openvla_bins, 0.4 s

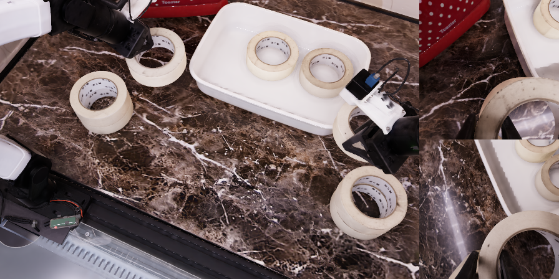R 246 0 642, -42 5 90, 70 -62 36, 23. L -135 -199 759, 35 -1 93, 75 59 -28, 25. Camera 717, 0 -45 -89

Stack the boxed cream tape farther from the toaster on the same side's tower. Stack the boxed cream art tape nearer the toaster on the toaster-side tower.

131 160 118 128 129 129 0 92 142 124 128 128 128 0
